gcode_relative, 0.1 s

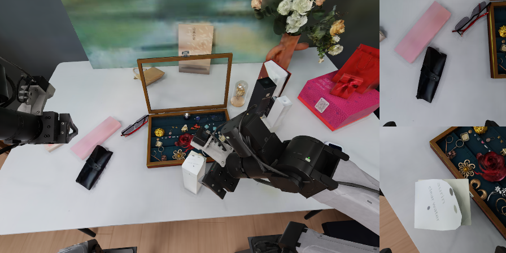R 190 -61 221, 34 49 -80, 81 -58 -1, 91. L 280 319 302, 48 -2 -88, -3 -100 0, 76. Camera -13 0 696, 58 -3 -82, -7 -100 -2

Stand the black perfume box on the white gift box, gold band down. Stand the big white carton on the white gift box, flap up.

T1 G91 G1 X2.9 Y4.7 Z-6.9 A0.0 B0.0 C0.0 S92.0
T2 G91 G1 X0.0 Y0.0 Z0.0 A0.0 B0.0 C0.0 S76.4
